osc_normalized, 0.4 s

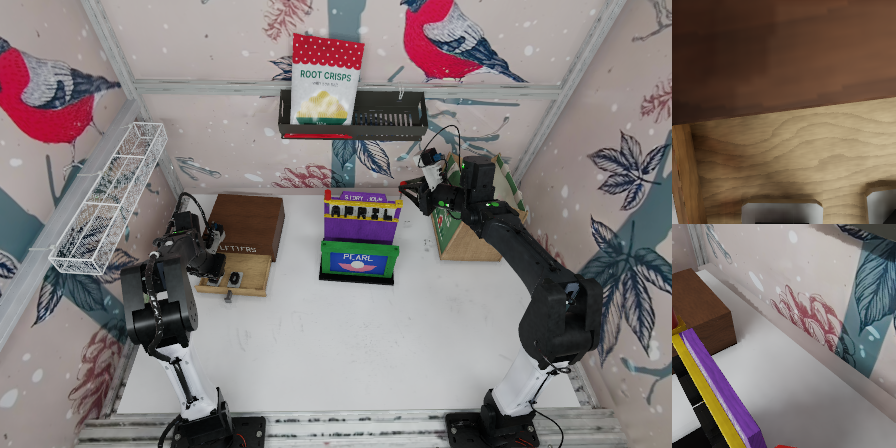R 498 -133 296, 61 72 -33, 76 -65 -1, 17. L 413 390 41, 29 -5 -96, -20 -98 -1, 36. Camera -128 72 919, 63 -3 -78, -2 -100 2

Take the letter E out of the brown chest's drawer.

[0.002, -0.001, 0.003, 0.000, 0.000, 0.000, 1.00, 0.007, 0.002, 0.006, -0.001, -0.007, 0.002, 0.24]
